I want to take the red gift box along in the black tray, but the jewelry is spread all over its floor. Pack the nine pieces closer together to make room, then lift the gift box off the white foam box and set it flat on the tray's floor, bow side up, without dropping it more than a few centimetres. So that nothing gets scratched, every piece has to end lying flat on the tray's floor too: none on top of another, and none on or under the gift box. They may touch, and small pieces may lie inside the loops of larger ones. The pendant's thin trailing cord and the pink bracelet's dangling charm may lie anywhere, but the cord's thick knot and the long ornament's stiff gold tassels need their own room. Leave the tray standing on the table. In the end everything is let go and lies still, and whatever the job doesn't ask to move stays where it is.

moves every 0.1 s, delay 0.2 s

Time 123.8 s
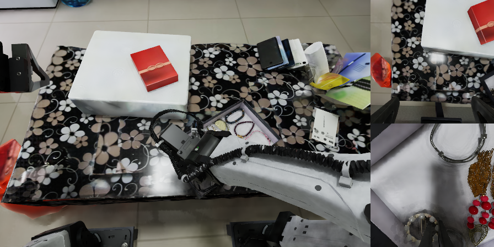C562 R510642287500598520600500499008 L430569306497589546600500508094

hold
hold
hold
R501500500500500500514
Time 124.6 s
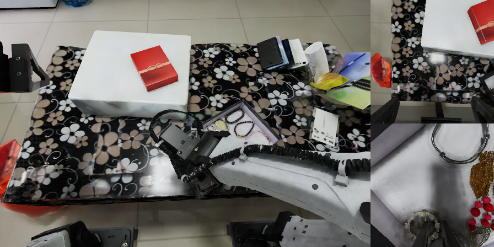C562 R509643287500598521600500499016 L430569306497589546600500508094

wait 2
R500493502
R500486504
R499476504
R498466504
R498457505501496501504
R500453506501493501500
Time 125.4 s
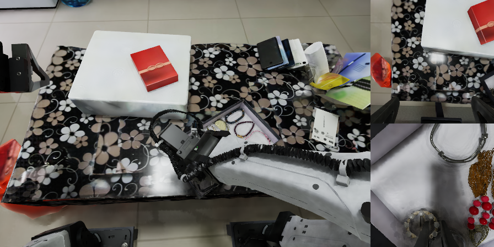C562 R510641287501598520600499499014 L430569306497589546600500508094

R504464506500487500511
R506476506499481499508
R506486506498476499505
R503488506498472500500
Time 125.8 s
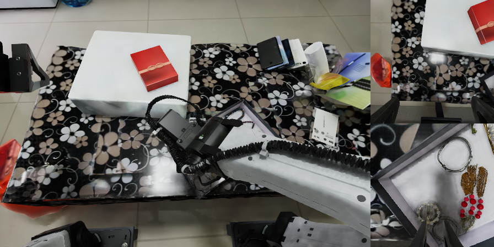C562 R509632290498597523600501505023 L430569306497589546600500508094

R500488507498469502500
R497487507498468503500
R495488508499467504500
R493487508499467505500
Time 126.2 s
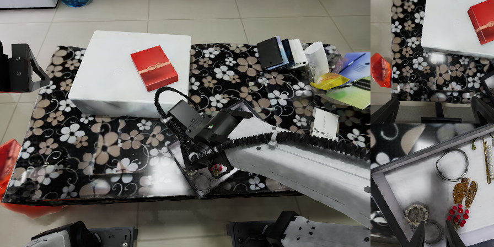C562 R512632292498598520596497527025 L430569306497589546600500508094

R492487510499467506500
R492487511500467506500
R490487513500466507500
R488486514500466507500
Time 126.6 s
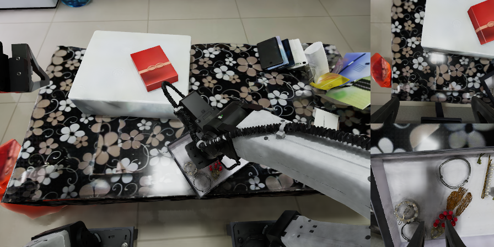C562 R515632294494599516585496553025 L430569306497589546600500508094

R487487515500466507500
R488489514500466506500
R490491512499466506500
R490491511499467506500
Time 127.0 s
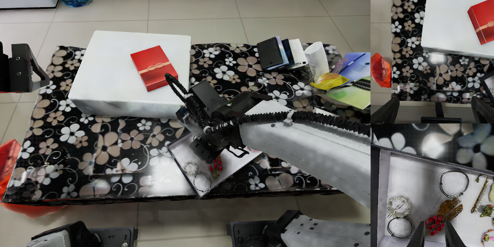C562 R516631297489599513567497574025 L430569306497589546600500508094

R490490512499467506500
R490490511498466506500
R492491509498468505500
R493491506497470505500
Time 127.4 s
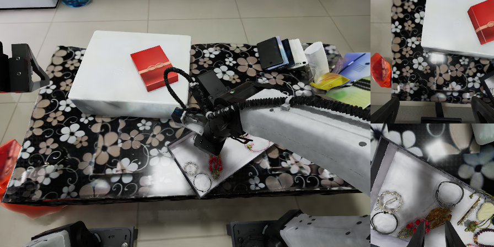C562 R516631302485598510543497590025 L430569306497589546600500508094

R493498501496476505500
R492503499496482505500
R492506498496487505500
R491503498497491505500
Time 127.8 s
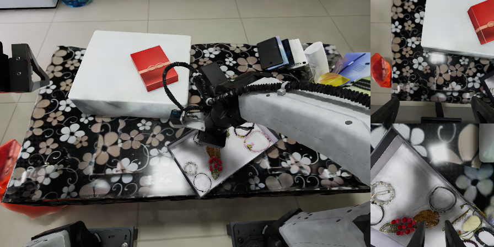C562 R517632305484598506520497598025 L430569306497589546600500508094

R492503499498494506500
R492503499498496506500
R492506499497497506500
R492509497497498506500
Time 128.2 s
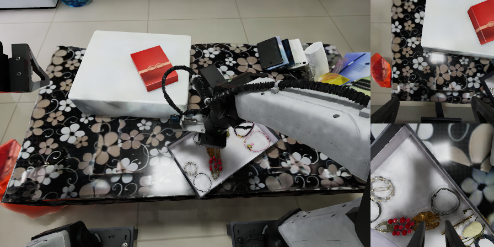C562 R517633304484599504513498599025 L430569306497589546600500508094

R493510497497498506500
R492507497497498506500
R492503498497498506500
R492501498497498506500
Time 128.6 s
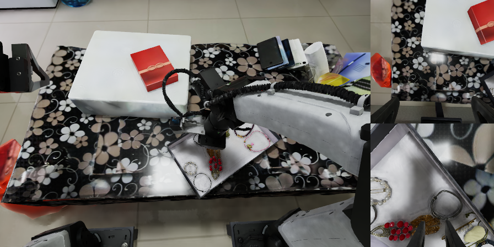C562 R517636304484599503512499599025 L430569306497589546600500508094

R492500497497498506500
R492500497497499506500
R493500497497499506500
R493500497497499506500
R493500496497499506500
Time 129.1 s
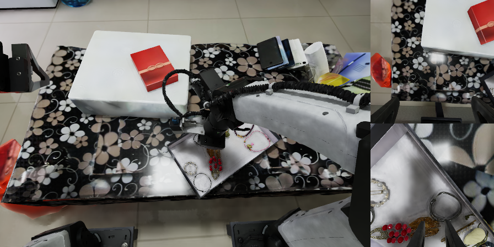C562 R517637305484599504512498599025 L430569306497589546600500508094

R493500496497499505500
R493499496497499505500
R493499496497499505500
R493499496497499505500
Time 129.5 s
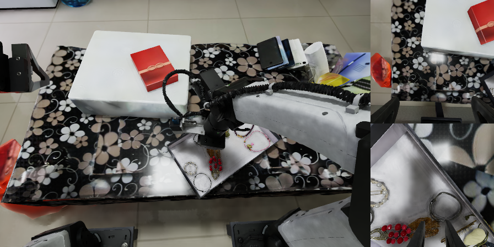C562 R517637305484599504512498599025 L430569306497589546600500508094

R493499496497499505500
R493499496497499505500
R493499496497499505500
R493499497497499505500
R495499498497499504500
R497500499498499503500
hold
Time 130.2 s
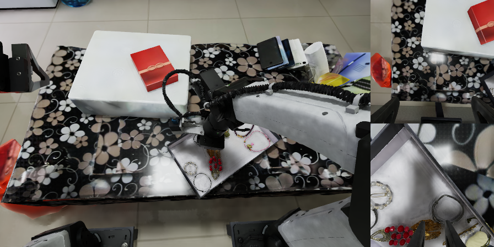C562 R516637304481598502512500599025 L430569306497589546600500508094

hold
hold
hold
hold
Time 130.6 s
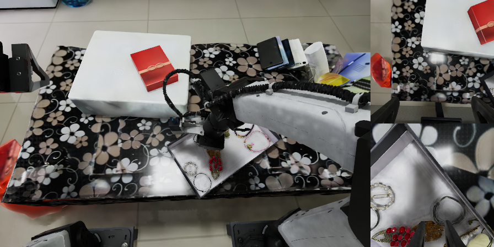C562 R515637304479598501511501599025 L430569306497589546600500508094

hold
hold
hold
R500504501501501498500
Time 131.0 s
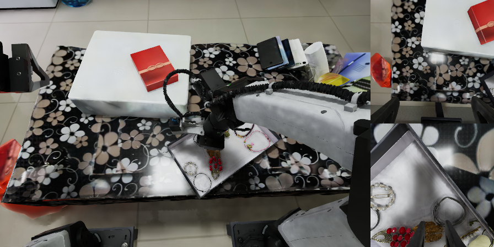C562 R515637304479598500511502599025 L430569306497589546600500508094

R500510502502503497500
R500515501502503497500
R501519501502503497500
R503519499501502496500
R503517499501502496500
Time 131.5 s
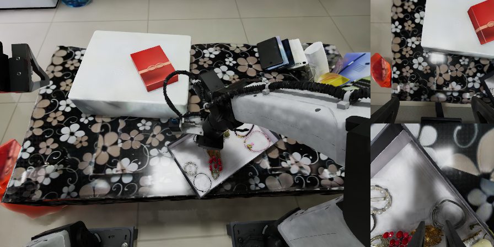C562 R515639304479598501512502599025 L430569306497589546600500508094

R504512499502502496500
R504509498501502496500
R504506498501501496495
R504506498501501496495
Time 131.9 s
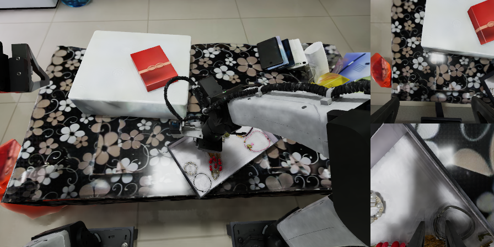C562 R515643304479598500512503599025 L430569306497589546600500508094

R504506498501501496492
R504506496501501496492
R504506496500501496492
R505506495500501496493
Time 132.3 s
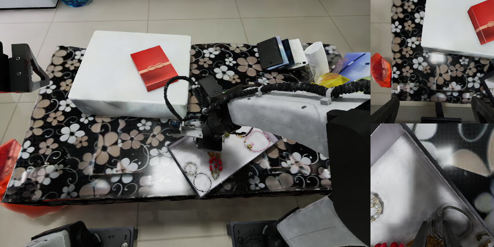C562 R515643304479598501512502599017 L430569306497589546600500508094

R504506494499501496494
R505506494499501496495
R505506494499501496495
R505506494499501496495
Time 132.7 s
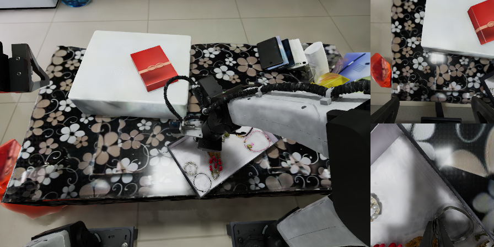C562 R515643305479598501512501599007 L430569306497589546600500508094

R504506494499501496495
R505506494499501496500
R505506494499501496500
R503489496500501498506
R501471498500500500500
R503459499500503500500
R503447500501505501500
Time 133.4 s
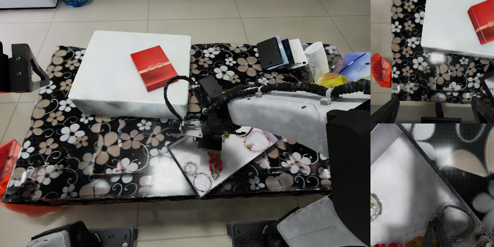C562 R515643304479598501512501599005 L430569306497589546600500508094

R508453500502511501500
R515466498500516500500
R521479497499522500500
R523486498499526499500
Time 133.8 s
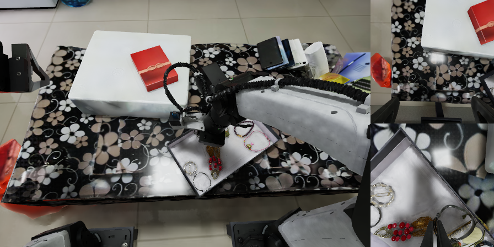C562 R516633305478598503516500599005 L430569306497589546600500508094

R525489498500528499500
R527493496499529498500
R529495496499530498500
R529495498501531497500
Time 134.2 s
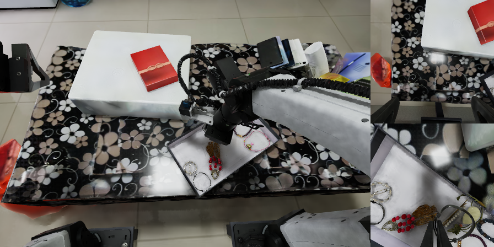C562 R521629306478597507537502593005 L430569306497589546600500508094

R529494499502531497500
R529494501502531497500
R529494503502531497500
R529495504503531497500
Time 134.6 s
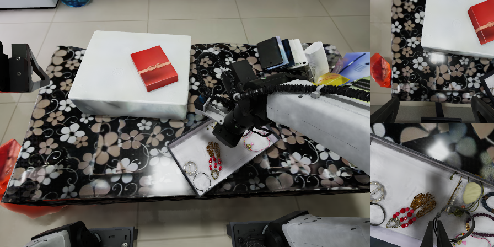C562 R528630306480598509561505579005 L430569306497589546600500508094

R529495503503531496500
R529494504504531496500
R529493505504531496500
R529494505504531496500
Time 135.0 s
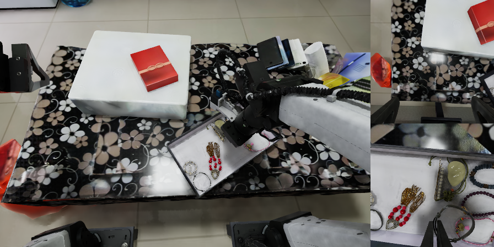C562 R535630306484598512581506559005 L430569306497589546600500508094

R529494505504531496500
R529494505504531496500
R530494505504531496500
R530494505505531496500
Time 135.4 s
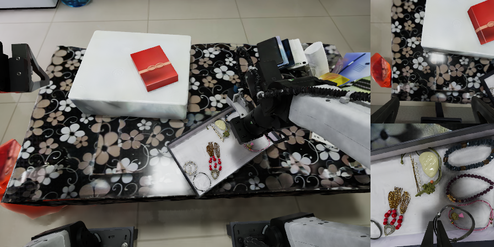C562 R542630307489598515594506534005 L430569306497589546600500508094

R528494504504529495500
R527494504504527495500
R521500504505521495500
R517505504505516495500
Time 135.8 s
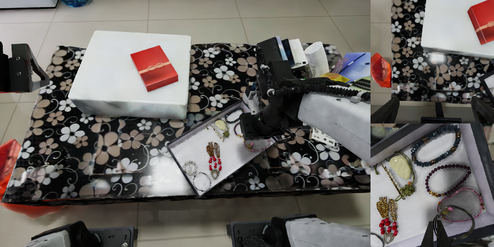C562 R549630309494598516600505508005 L430569306497589546600500508094

R513508503504512495500
R512506504504509495500
R511505505505507495500
R510507504504506495500
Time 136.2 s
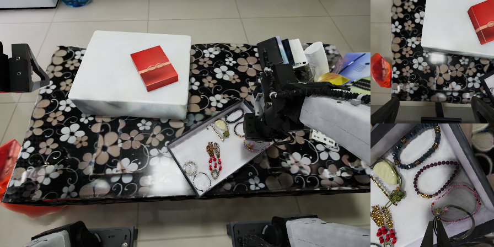C562 R551632309496598517600505495005 L430569306497589546600500508094

R509509503503505495500
R509509504503504495500
R509510504503504495500
R509508503502504495500
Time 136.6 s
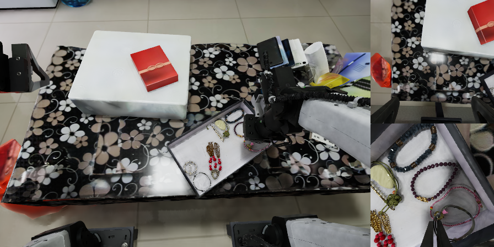C562 R552634309496598518600505493005 L430569306497589546600500508094

R509504503502504495500
R509502503503504495500
R509501503503504495500
R509501502502504495500
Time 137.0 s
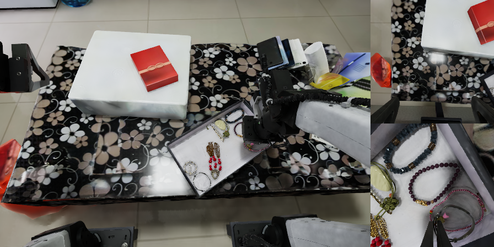C562 R552636309496598518600505493005 L430569306497589546600500508094

R509500502502504495500
R509500501502504495500
R509500502502504495500
R509500501502504495500
R509500501502504495500
R509500502502504495500
R509500502502504495500
R509500501502504495500
R509500502502504495500
R509500502502504495500
R509500502502503495500
R509500502502503495500
R509500502502503495500
R509500501502503495500
R509500502502503495500
R508500501502503496500
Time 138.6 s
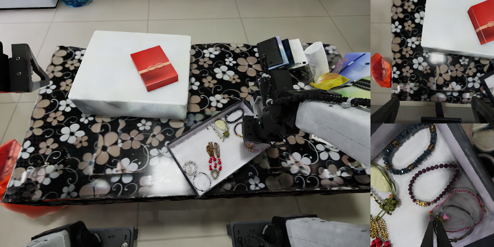C562 R552636309497598519600505492005 L430569306497589546600500508094

R507500501502503496500
R506500501501503496500
R506500500501503496500
R505500501501503497500
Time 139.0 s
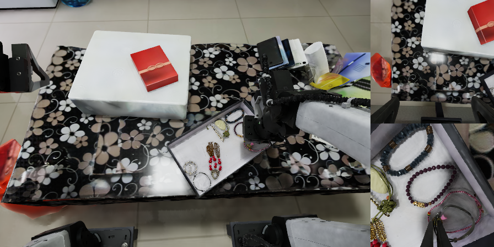C562 R553636310498598519600504492005 L430569306497589546600500508094

R505500501501502497500
R505500500501502497500
R508500500503501495500
R510500499504500493500
R510505497502499495500
R508507498502499497500
R507507500502499498500
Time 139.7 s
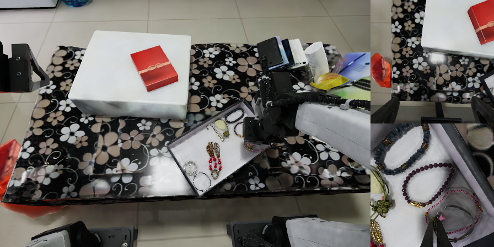C562 R554638309499598519600502491005 L430569306497589546600500508094

R505508501
R503509502
R502510502
R502507502
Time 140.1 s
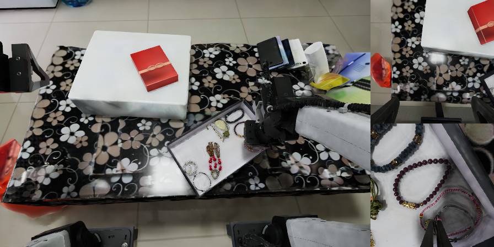C562 R555640308500598519600502491005 L430569306497589546600500508094

R502506502
R502506502
R502506501
R502504500
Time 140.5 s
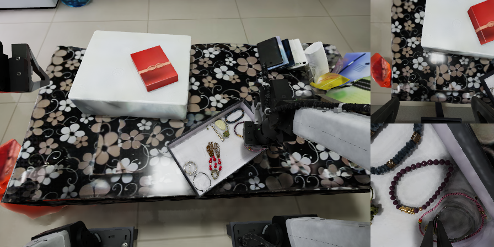C562 R555642308500598519600502492005 L430569306497589546600500508094

R502500502
R502498503502500499500
R502498503
R502498503
R502498503
R502498503
R502498502
R501498502
R501498502
R501498502
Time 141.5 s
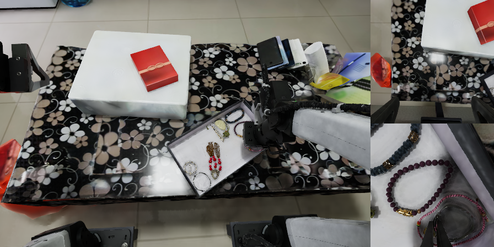C562 R555643308500598520600502492005 L430569306497589546600500508094

R501498502
R501498502
R501499502
R501499502
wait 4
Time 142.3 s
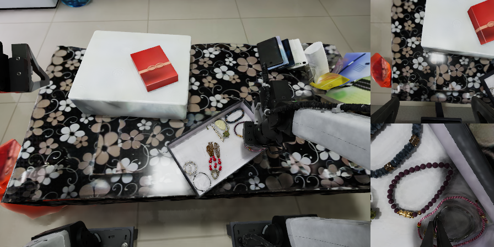C562 R555643309500598521600502492005 L430569306497589546600500508094

R501499499500500499514
R501499499500500499507
hold
hold
hold
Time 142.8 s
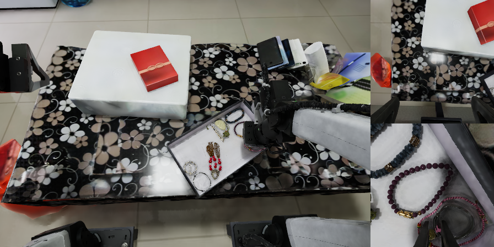C562 R555643309500598521600502492014 L430569306497589546600500508094

hold
hold
R500485499
R500471499
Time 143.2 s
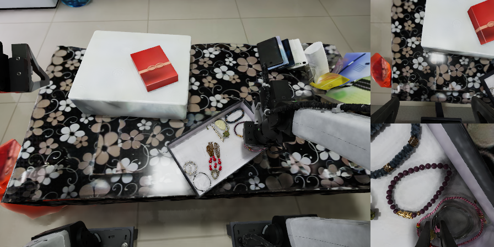C562 R556643309501598521600501492013 L430569306497589546600500508094

R494460497
R488454496499501500500
R476466487498502500517
R466479478496504501517
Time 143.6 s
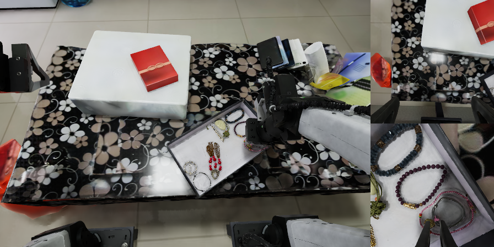C562 R555635309501597524600501492013 L430569306497589546600500508094

R472491477495505501510
R472495478496507500518
R471496479497509500518
R465497476497508500509
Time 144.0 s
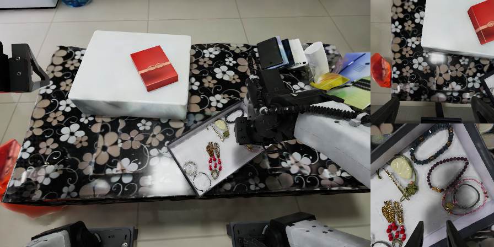C562 R545629305500597524600501495033 L430569306497589546600500508094

R477498481497509500500
R480499482497510499506
R480499483498510499506
R477498482498508499500
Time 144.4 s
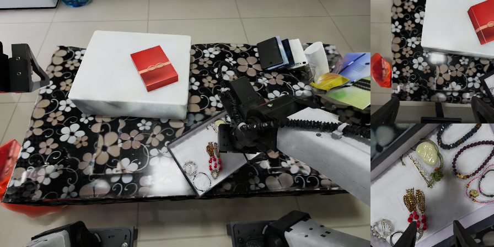C562 R534628300499597523600502494047 L430569306497589546600500508094

R482504486498507499500
R490509490498508498500
R494512493498507498500
R496515494497506497500
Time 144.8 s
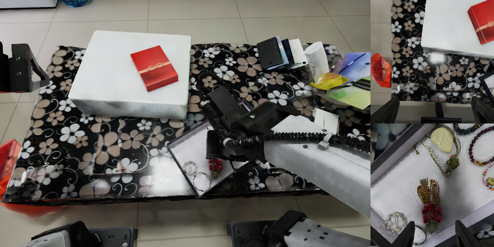C562 R526629296499597523600503491051 L430569306497589546600500508094

R498516496497505498500
R499515499498504498500
R500515500499503499500
R500515500499503499500
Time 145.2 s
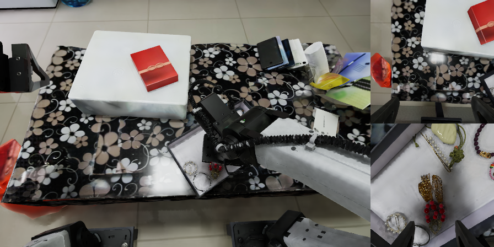C562 R525631294501598521599502488051 L430569306497589546600500508094

R500515500
R499511500
R499508500
R499506500
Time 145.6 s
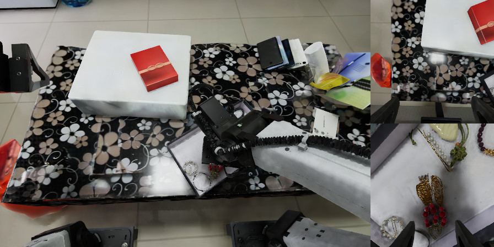C562 R525634294501598521599502487051 L430569306497589546600500508094

R500506499
R500506499
R501507499
R501506499
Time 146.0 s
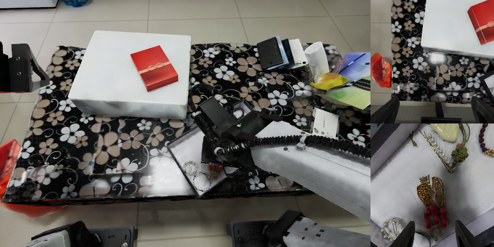C562 R525634294501598522599502486051 L430569306497589546600500508094

R501506498
R501507498498501498500
R501507498498501498500
R501507498498501498500
R501506498498501498500
R501506498498502498500
R501505498
R500504499
R501504499
R501504499
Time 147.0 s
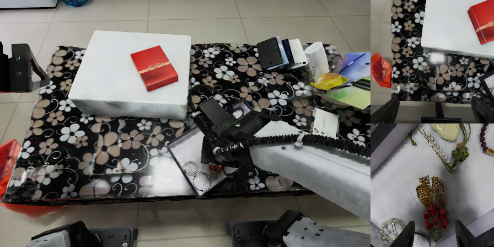C562 R525635294501598521599502486051 L430569306497589546600500508094

R500504499
R501504499
R500504499
R500504499
R501504499
R501504499
R501504499
R501504499
R503505493497501496500
R505506488496501495500
R503509489498501497500
R501512492500502499500
R500514496
